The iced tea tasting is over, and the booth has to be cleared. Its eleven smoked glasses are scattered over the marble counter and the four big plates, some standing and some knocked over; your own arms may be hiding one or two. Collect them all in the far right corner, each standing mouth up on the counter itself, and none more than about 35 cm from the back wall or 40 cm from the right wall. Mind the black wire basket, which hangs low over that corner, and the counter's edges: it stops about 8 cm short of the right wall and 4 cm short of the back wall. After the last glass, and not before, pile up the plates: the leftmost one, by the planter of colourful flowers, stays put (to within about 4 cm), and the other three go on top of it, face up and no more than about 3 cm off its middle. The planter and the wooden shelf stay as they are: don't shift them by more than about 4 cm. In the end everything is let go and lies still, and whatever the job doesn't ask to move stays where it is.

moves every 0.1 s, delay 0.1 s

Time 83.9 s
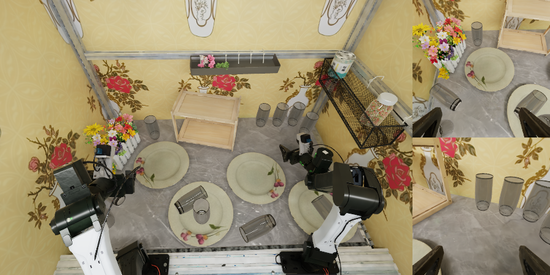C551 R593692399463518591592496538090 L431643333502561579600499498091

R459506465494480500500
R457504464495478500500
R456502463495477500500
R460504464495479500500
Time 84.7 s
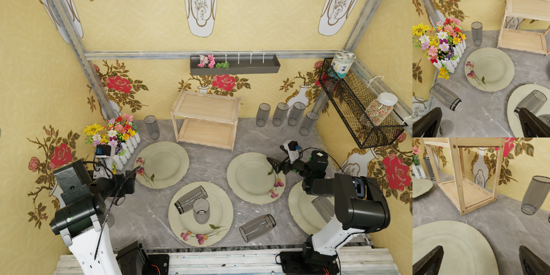C551 R572691383433522571573498569090 L431643333502561579600499498091

R460504458496478501500
R463505459496479501500
R462505458496478502500
R462505456495477502500
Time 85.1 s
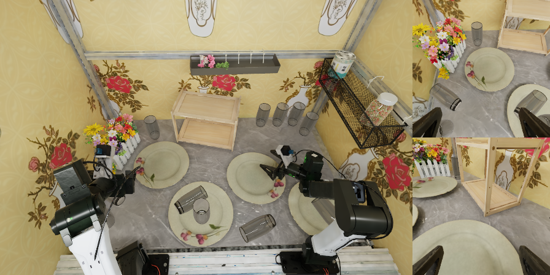C551 R562691376422522559560497580090 L431643333502561579600499498091

R465505458495479502500
R465504455496478502500
R465504454496478502500
R468505456495479502500
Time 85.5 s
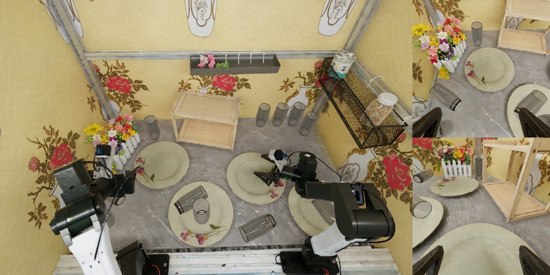C551 R552691367412522543543498590090 L431643333502561579600499498091

R468504454496478502500
R468503453496478502500
R471503456496479502500
R470502454496478502500
